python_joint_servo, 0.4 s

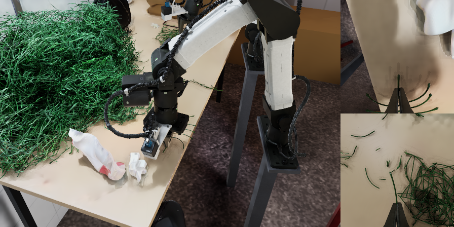R joints -13 80 49 -43 -14 -37, 286 -255 78, 33 17 -93, 44 -90 0, 2. L joints 9 104 66 -53 0 -62, 305 278 26, -1 -1 -100, 94 -33 -1, 3. Camera 258 886 646, 5 -76 -65, -100 -6 0
right.servo_j([-0.226, 1.388, 0.862, -0.745, -0.237, -0.649])
right.gripper.move(0.002)
left.servo_j([0.155, 1.812, 1.146, -0.919, 0.004, -1.077])
left.gripper.move(0.003)

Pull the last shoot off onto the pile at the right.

right.servo_j([-0.559, 1.648, 1.078, -0.811, -0.391, -1.121])
right.gripper.move(0.000)
left.servo_j([0.155, 1.812, 1.147, -0.921, 0.004, -1.077])
left.gripper.move(0.000)
